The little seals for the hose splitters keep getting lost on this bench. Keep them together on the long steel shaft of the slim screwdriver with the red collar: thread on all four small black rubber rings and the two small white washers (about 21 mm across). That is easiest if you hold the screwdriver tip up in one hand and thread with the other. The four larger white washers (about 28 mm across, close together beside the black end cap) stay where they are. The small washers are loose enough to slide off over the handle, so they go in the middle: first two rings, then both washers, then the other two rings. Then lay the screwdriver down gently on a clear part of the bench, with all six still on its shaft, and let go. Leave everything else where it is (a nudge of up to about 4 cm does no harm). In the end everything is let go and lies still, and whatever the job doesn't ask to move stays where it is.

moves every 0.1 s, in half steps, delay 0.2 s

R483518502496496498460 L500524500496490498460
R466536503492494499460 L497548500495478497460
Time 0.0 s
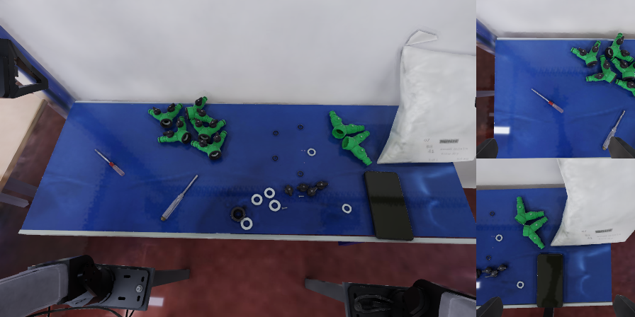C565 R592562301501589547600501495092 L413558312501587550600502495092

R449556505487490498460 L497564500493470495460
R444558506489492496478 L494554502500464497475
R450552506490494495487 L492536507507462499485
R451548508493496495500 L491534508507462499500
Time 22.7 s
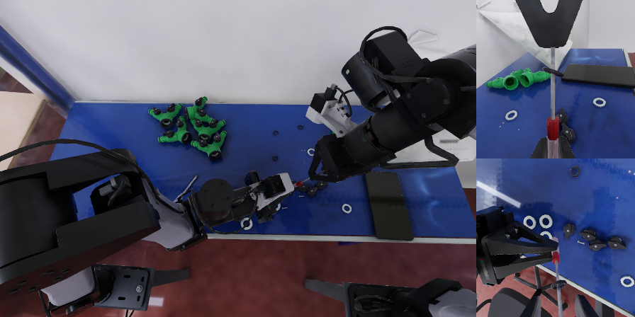C565 R534600290467594499589531533030 L526615289593513533531515406010

R525438526499518498500
R523456536493530495500
R520478538485542492500
R521498543484550490500
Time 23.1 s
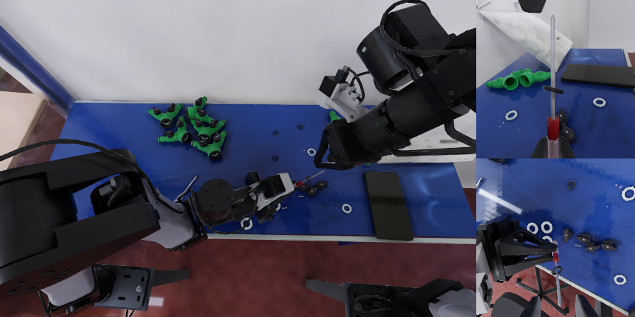C565 R536592295466594504590532530030 L526615289593513533531515406010

R522508547484556488500
R523518551487558488500
R521524558491560487500
R520530562493562485500
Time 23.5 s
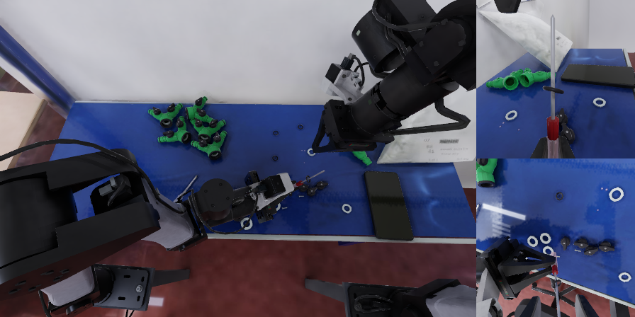C565 R536594301469595502595531506030 L526615289593513533531515406010

R518530569497562487500
R516530573498562489500
R516530573499562487500
R516528573499562487500
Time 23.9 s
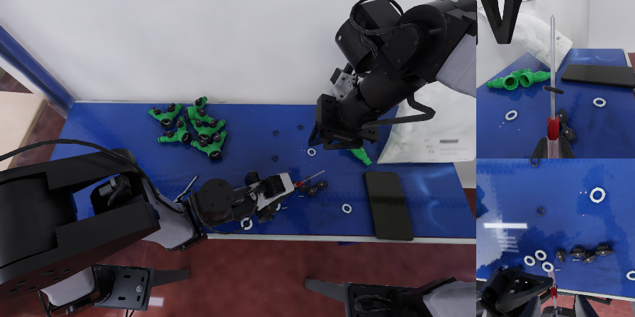C565 R537601307474597501595525480030 L526615289593513533531515406010

R517528575499562487500
R517530575498562486500
R518532572498562486500
R519532571498562486500
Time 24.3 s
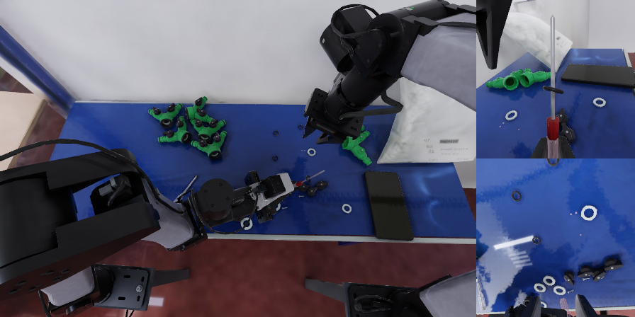C565 R537608315479598502587520455030 L526615289593513533531515406010

R522532568497562484500
R522532568497564484500
R524534567497564484500
R525536563496564483500
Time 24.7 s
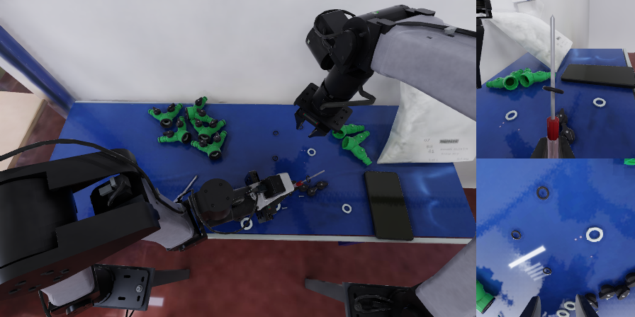C565 R536615324484599503573514433030 L526615289593513533531515406010

R525536563496562483500
R527536559494562484500
R529536546493558482500
R532526528491548484500
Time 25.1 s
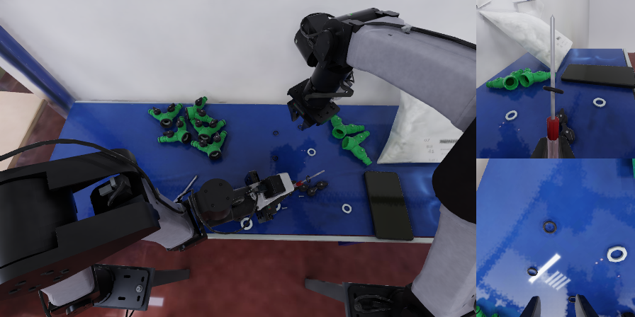C565 R535622333489599504553510416030 L526615289593513533531515406010

R532524512493534485500
R532522504493524485500
R531522502494518487500
R532524504494514487500
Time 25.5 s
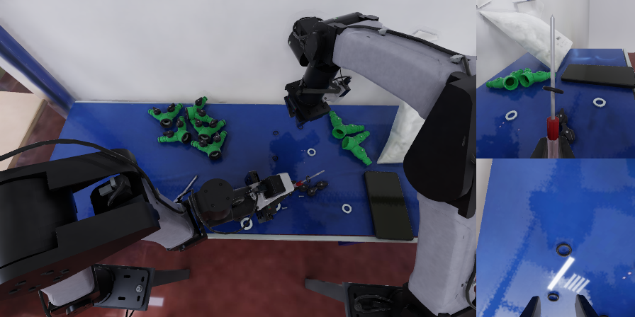C565 R535626337491600504539507408030 L526615289593513533531515406010

R531524505497512487500
R529522509498510489500
R528524510498510489500
R528528508498510489500
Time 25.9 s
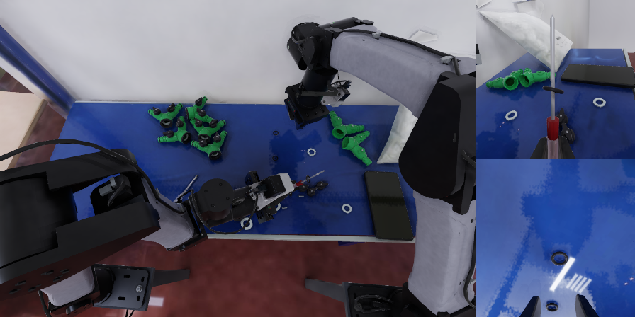C565 R536629337492600503536505407030 L526615289593513533531515406010

R527522506498508489500
R528514505498508489500
R528512502498508489500
R528512502498508489500
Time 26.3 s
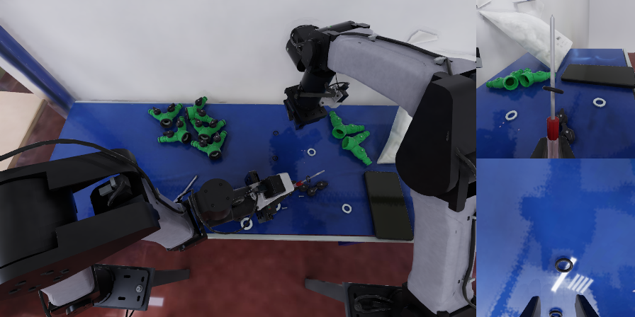C565 R536630338492600503535505407030 L526615289593513533531515406010

R528512502498506489500
R530512501498506489500
R526512499496506490500
R519508497496504493500
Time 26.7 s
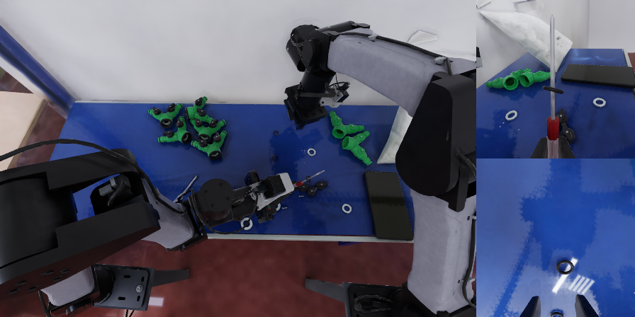C565 R537631338494600503534505406030 L526615289593513533531515406010

R509504495
R503500495
R500496494
R500496494
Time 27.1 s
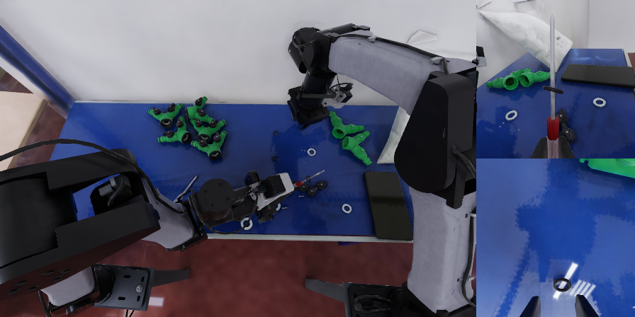C565 R539632338497600503532504405030 L526615289593513533531515406010

R499496496
R497496497
R497496500
R498496501
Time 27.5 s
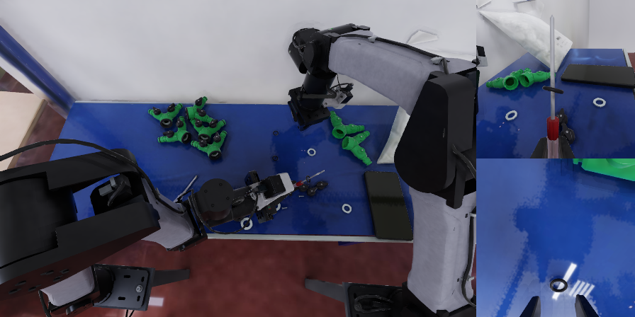C565 R540632338498600501532502405030 L526615289593513533531515406010

R497496503
R497496503
R497496503
R497496503
R497498503
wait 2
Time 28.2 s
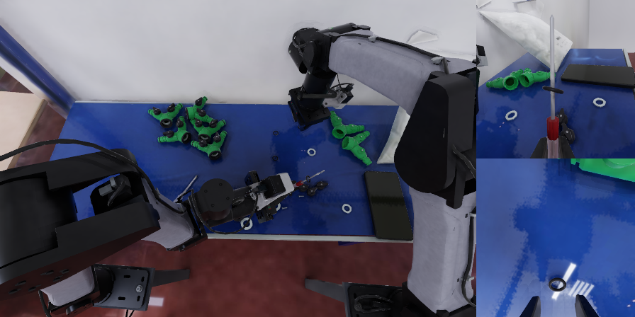C565 R540632338497600502532502405030 L526615289593513533531515406010

hold
R501504502
R505510503500502500500
R505514503
R505520503497502500500
R505524503
R505528503
R504522505
R502518506500502500500
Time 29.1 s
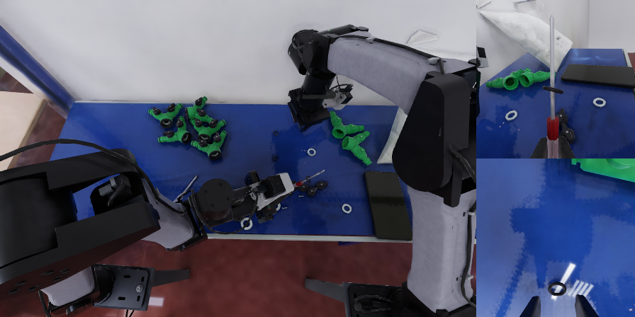C565 R540634337498600500532500405030 L526615289593513533531515406010

R502516506
R502516506
R502512506
R502508506
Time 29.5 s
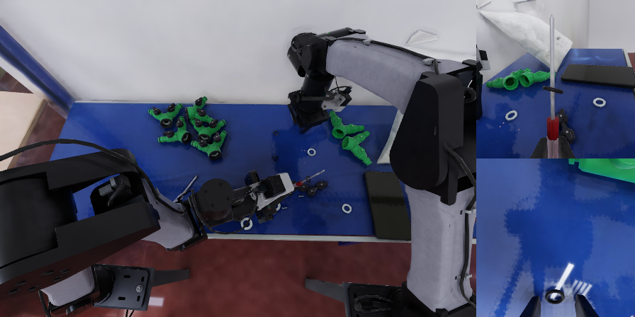C565 R540635337498600499532500405030 L526615289593513533531515406010

R501508507
R501508507
R501508507
R501508507
R501508507
R502508506
R501508504
R503508503
R503508503
R503508503
R503508503
R501508502
R501508502
R501508502
R501508502
R501508502
R501508502500500500480
R501508502500500500480
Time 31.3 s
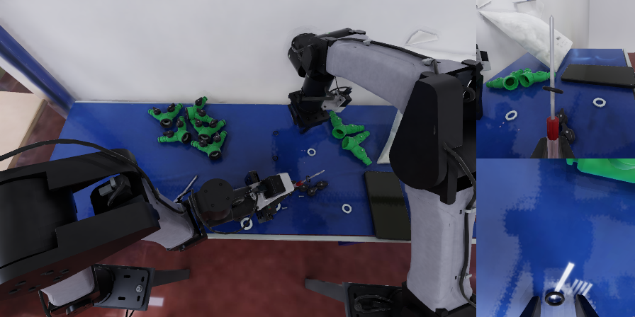C565 R540635337498600499531500405030 L526615289593513533531515406010

R500506503500498500488
R500508503
R500506503
R500506503
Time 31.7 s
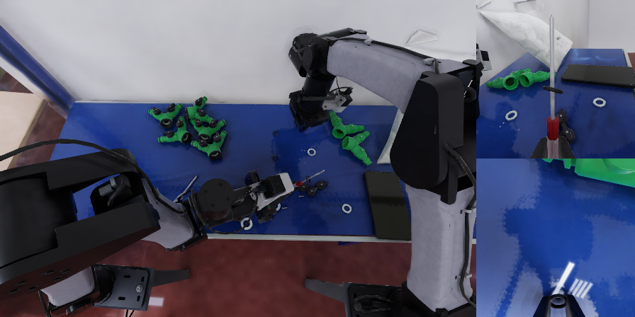C565 R540635337498600499531499405014 L526615289593513533531515406010

R498482501502498499505
R500458500
R499438493503492500500
R498420486504484502500
R499410469505470503500
R499398456508456506500
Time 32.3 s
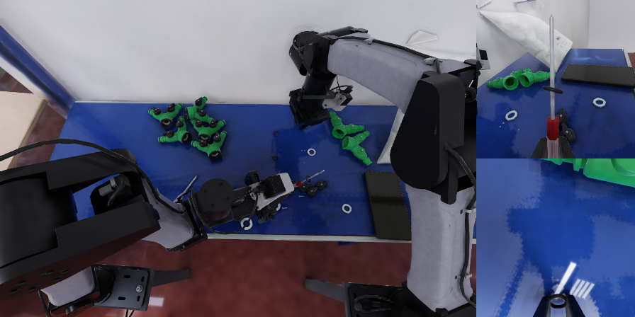C565 R540635338497600500531501405014 L526615289593513533531515406010

R498388443511446509500
R493386443515440514500
R488394447514438517500
R485404447514438517500
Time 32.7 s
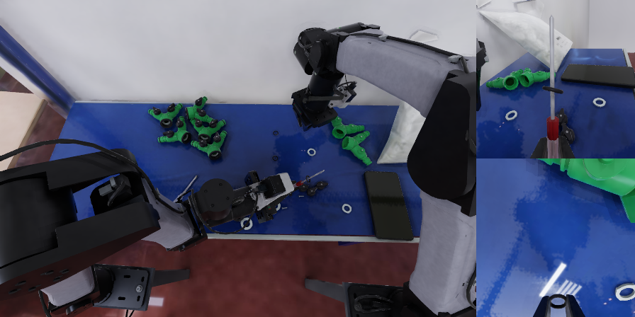C565 R542628333496600502548503412014 L526615289593513533531515406010

R484408448516436518500
R485410444514436519500
R484406445516436518500
R484406445517436520500
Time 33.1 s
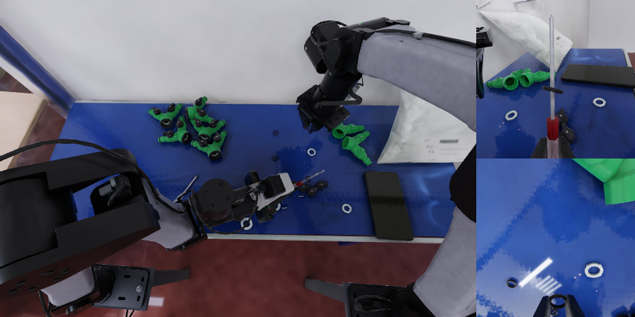C565 R542621326490599504569510428014 L526615289593513533531515406010

R484408442517436520500
R484410439516436518500
R484410439516436518500
R485412434513436518500
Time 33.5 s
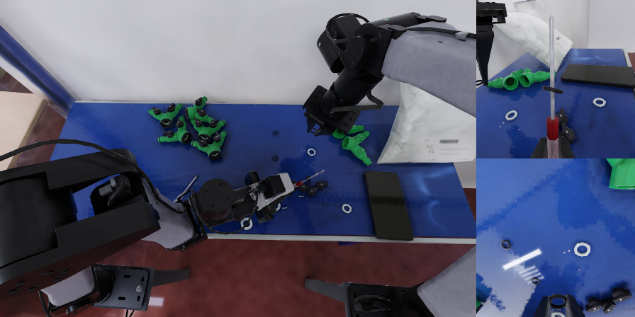C565 R542614321484598506582517446014 L526615289593513533531515406010

R487414427510436518500
R490416419510434518500
R490418416509434516500
R490418413509434516500
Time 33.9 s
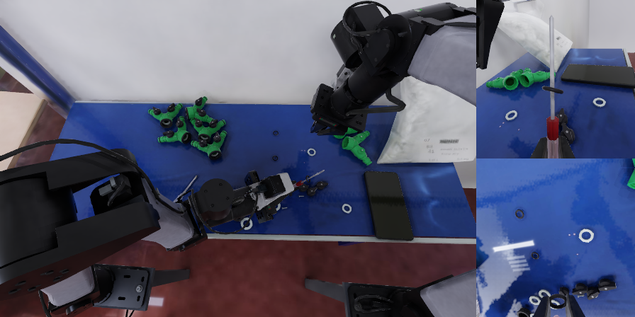C565 R541606317475597507593526473014 L526615289593513533531515406010

R488420413510434518500
R489422411509434519500
R490428406507438518500
R488432404507440518500
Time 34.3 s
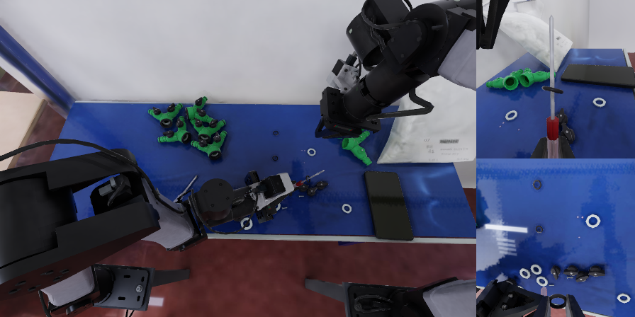C565 R540600310469595505595531500014 L526615289593513533531515406010

R488444404505454514500
R487452408503468513500
R486460417501478510500
R487462427501484510500
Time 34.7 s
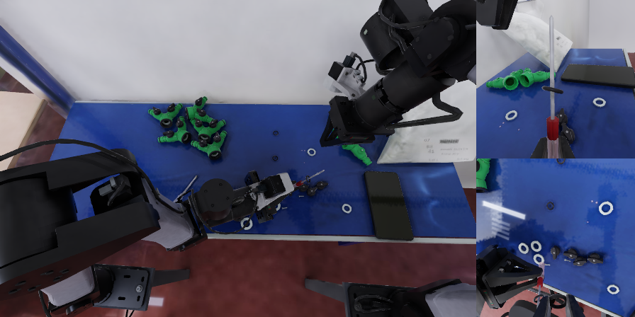C565 R540596303465594501592534519014 L526615289593513533531515406010

R483462435501486510500
R485462437501486510500
R484462439501488510500
R484462439501488510500
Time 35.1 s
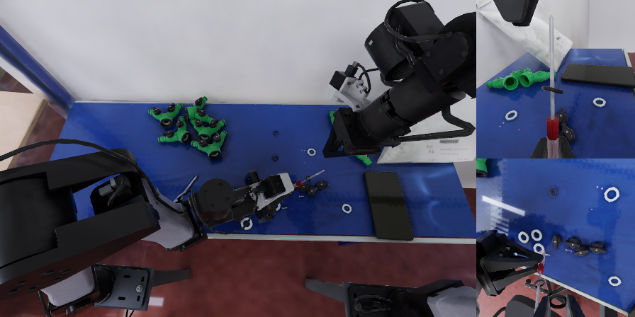C565 R540596298465594500592534521014 L526615289593513533531515406010

R483462441501490510500
R484462448501490510500
R486462454501492510500
R489464460499492508500
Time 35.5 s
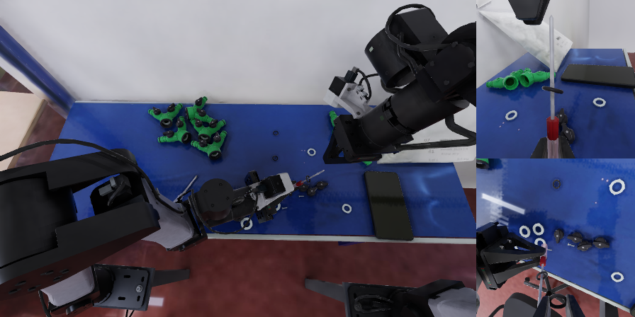C565 R539596295465594500591534523014 L526615289593513533531515406010

R489464460499492508500
R489464460499492508500
R489464460499494508500
R490468464499494508500
R493476474498496507500
